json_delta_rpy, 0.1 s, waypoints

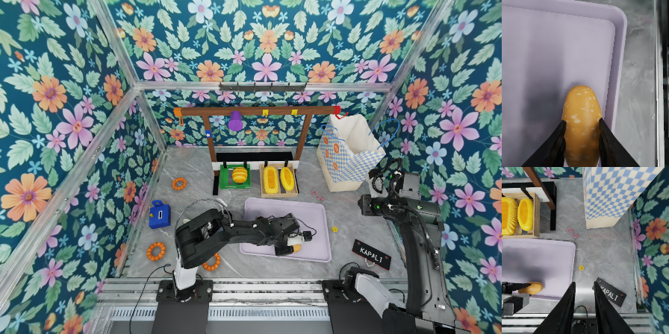R 232 -334 257, 56 1 -83, 0 -100 -1, 28. L 153 -96 31, 3 -50 -87, -100 -5 0, 37. Camera -127 72 901, 63 -1 -78, 0 -100 1

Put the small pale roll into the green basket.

{"right": {"position": {"x": 0.1, "y": -0.4, "z": -0.2}, "rotation": {"roll": -0.3, "pitch": -0.4, "yaw": 0.2}}, "left": {"position": {"x": -0.5, "y": 0.8, "z": -0.6}, "rotation": {"roll": 0.5, "pitch": 0.1, "yaw": 0.5}, "grip": 0.35}}
